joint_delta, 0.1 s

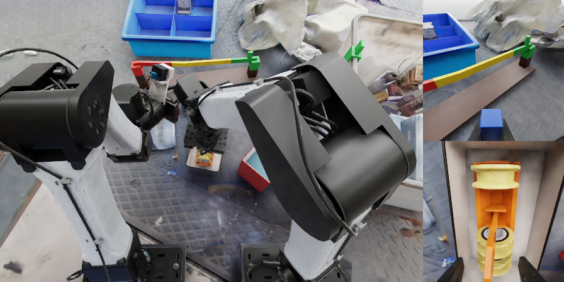R joints 32 112 60 -30 -1 42, 291 21 73, 9 8 -99, -16 -98 -10, 56. L joints 2 125 35 70 34 9, 437 90 129, 80 -52 -28, -54 -84 3, 16. Camera 56 4 659, 39 0 -92, -1 -100 0

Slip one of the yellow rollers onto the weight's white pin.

R499485485504499500500 L500420527432504499484
